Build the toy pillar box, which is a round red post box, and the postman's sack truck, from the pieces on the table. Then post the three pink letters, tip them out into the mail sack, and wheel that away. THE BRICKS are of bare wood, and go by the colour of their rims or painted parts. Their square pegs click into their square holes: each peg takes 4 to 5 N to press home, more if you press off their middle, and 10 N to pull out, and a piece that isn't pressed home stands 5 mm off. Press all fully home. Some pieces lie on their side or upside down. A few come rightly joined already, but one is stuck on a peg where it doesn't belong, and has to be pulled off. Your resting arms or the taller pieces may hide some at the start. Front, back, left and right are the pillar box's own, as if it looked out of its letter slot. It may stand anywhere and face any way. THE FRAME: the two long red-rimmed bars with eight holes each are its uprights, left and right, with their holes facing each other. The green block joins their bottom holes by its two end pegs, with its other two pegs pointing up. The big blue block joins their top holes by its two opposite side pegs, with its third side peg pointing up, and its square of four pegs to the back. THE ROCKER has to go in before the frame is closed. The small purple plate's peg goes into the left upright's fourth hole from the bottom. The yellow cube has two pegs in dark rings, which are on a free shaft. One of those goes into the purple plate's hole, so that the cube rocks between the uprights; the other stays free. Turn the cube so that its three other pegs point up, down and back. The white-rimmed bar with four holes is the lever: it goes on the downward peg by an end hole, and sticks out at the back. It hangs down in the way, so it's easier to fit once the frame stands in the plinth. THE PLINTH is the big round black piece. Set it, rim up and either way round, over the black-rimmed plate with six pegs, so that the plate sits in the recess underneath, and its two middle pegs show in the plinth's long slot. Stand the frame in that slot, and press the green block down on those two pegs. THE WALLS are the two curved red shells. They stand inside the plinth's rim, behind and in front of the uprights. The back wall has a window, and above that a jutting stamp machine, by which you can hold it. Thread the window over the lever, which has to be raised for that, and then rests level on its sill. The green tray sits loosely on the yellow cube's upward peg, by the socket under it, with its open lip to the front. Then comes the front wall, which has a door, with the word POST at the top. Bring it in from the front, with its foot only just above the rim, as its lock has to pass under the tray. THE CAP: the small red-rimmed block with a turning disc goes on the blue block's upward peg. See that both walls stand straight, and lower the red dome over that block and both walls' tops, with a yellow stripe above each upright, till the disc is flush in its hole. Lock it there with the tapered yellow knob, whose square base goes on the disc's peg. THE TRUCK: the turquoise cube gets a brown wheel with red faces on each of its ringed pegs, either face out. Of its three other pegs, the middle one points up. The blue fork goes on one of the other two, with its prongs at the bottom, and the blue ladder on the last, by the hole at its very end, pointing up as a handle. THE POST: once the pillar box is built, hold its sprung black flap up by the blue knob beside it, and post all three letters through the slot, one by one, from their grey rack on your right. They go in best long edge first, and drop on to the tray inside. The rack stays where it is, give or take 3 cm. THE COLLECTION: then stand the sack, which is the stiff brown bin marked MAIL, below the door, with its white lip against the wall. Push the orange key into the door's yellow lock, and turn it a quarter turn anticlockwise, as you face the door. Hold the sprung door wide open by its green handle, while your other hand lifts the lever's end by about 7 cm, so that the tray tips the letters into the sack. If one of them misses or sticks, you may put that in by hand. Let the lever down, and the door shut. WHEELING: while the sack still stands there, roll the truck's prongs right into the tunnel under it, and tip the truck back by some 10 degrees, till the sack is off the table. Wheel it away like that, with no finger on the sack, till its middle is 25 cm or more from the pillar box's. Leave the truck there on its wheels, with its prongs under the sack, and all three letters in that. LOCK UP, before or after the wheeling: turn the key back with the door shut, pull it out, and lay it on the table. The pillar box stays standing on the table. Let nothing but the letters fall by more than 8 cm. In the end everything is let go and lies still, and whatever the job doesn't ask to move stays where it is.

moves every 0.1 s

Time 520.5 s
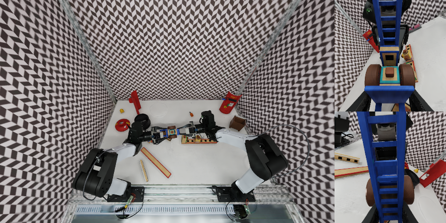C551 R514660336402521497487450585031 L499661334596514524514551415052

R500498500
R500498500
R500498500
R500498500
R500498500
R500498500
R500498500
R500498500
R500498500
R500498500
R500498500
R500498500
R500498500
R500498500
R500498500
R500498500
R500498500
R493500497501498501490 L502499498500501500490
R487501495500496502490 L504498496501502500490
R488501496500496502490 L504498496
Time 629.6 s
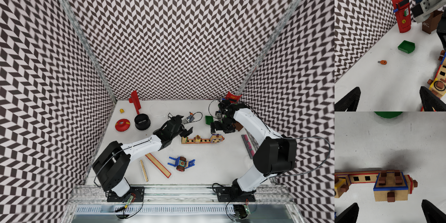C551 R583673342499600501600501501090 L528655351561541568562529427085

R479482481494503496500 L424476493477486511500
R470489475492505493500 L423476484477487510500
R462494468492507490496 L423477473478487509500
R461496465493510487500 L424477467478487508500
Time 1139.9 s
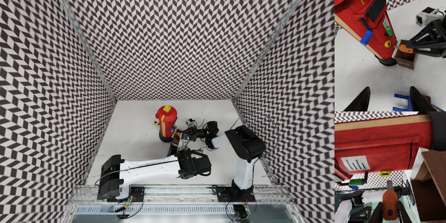C551 R518669337400500494500600496021 L510654311488560579596528493057

R497493502504501502490 L494502499501500507500
R497495502503501501490 L494502499501500507500
R498496502503500501490 L494502500501501507500
R498495502503500501490 L494502500501501507500
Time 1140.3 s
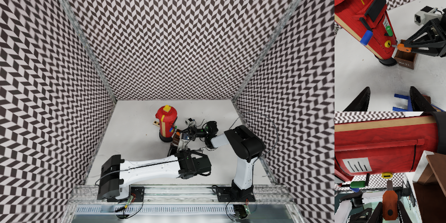C551 R517668337400499495499600497021 L510654311488560579596528493057

R499496502 L494502500501501507500
R500496500 L494502499501501507500
R500496500 L494502499501501507500
R500496499 L494502500501500507500
R500496500 L494502500501500507500
R500496500503501500490 L495502499501501507500
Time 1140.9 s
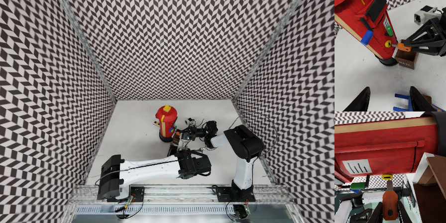C551 R517668338400499494499600497021 L510654311487560579595529493057

R500496500503501500490 L495502500501501507500
R500496500 L495502500501501507500
R500496499503500500490 L496502500501500506500
R500495499503500501490 L496502500501500506500
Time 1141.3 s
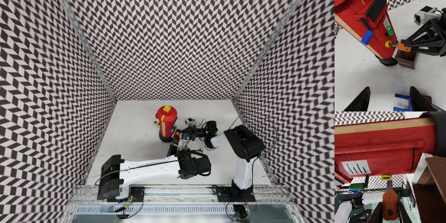C551 R517669338400499495500600496021 L510654311487560579595529493057

R501495499503500501490 L496502500501500506500
R501495499503500501490 L496502500501501506500
R501495499503500501490 L496502500501501506500
R501495499 L496501499501501505500
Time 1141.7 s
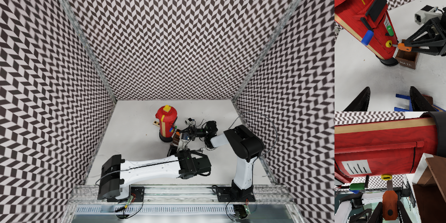C551 R517669338400499495499600497021 L510654311487559579595530493057

R501495499 L497501499501500505500
R501496499 L497502499501500505500
R501495499 L497502499501501505500
R501496499 L498501500501500504500
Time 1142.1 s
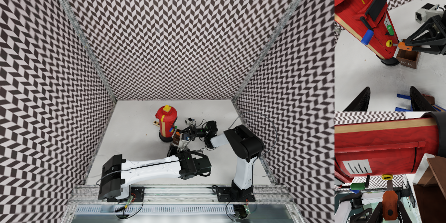C551 R517668338400499495499600498021 L509654311486559580595532493057

R501496499 L498500500501500503500
R501496499 L498500499501500503500
R501496499 L498500499501500503500
R501496499 L498500500501500503500
R501497499 L498500500
R501497499 L498500500
R501497499 L498500500
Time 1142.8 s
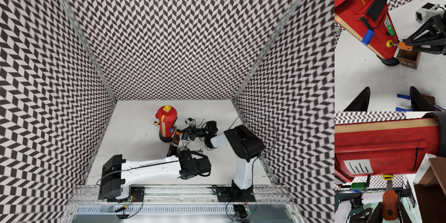C551 R517668338400499495499600498021 L509654311486559580594532493057

R500497499 L498500500
R500497499
R501498499
R501498499
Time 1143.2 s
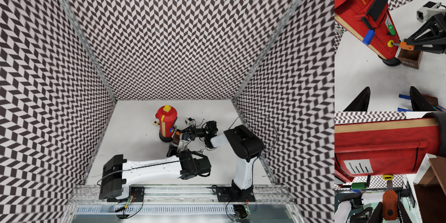C551 R517668338400499495499600498021 L509654311484558580594535494057

R501498499
R501498499
R500498499
R500499500
R499500501
R498499501
R497499501
R497498501501501500490
R497498502
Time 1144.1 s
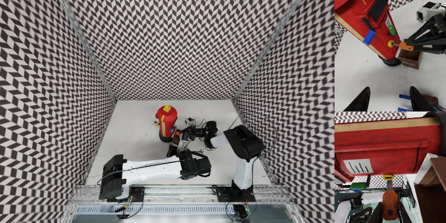C551 R516668338400499495499600499021 L509654311484558580594535494057

R497498502
R498498502
R498498502
R499498502
R499498502
R499498502
R499498502
R499498502
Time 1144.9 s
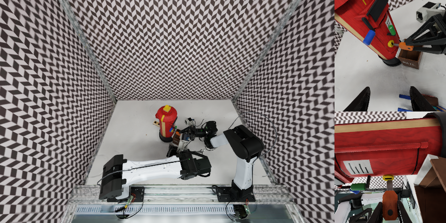C551 R516668338400499495499600499021 L509654311484558580594535494057

R499498501
R499498501
R499498500
R499498500
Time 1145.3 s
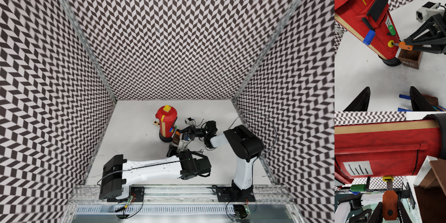C551 R516668338400499496499600499021 L509654311484558580594535494057

R499497500
R499497500
R500497500
R500497500
R500497500
R500497500
R500497500
R500497500
R500498500
R500498500
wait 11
R499500500
R498500500
R497499501
